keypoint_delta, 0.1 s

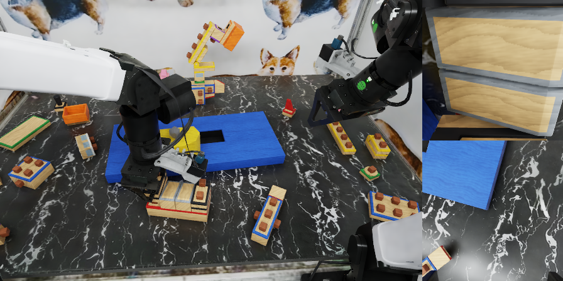R 236 328 434, -30 89 35, 90 14 42, 79. L -118 441 355, -1 100 0, -15 0 -99, 64. Camera 505, 0 67 74, 100 0 0

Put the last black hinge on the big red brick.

R500500500496499498504501502 L499501498505499539492500459
